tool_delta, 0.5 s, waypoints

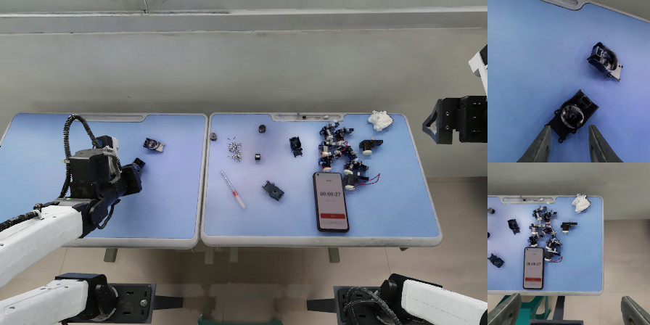R 362 402 270, 2 88 47, 100 -1 -3, 94. L -298 672 308, 3 73 68, 97 -18 15, 36. Camera 703, 0 89 45, 100 0 0

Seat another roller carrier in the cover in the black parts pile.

R500500500 L542549481518507487501
